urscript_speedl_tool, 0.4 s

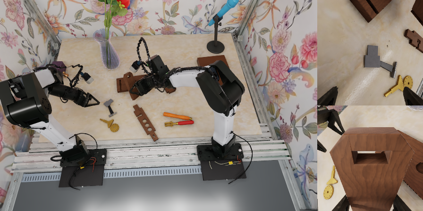R -125 737 494, -79 60 10, 43 43 79, 56. L -334 768 445, 65 75 11, 67 -49 -56, 93. Camera 829, -1 88 47, 100 1 0

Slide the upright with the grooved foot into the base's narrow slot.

speedl(in_tool([0.009, -0.020, 0.029, 0.17, 0.14, -0.27]), a=5) # right
rq_move(214) # right
speedl(in_tool([0.000, 0.001, 0.000, 0.00, 0.00, 0.00]), a=5) # left
rq_move(0) # left
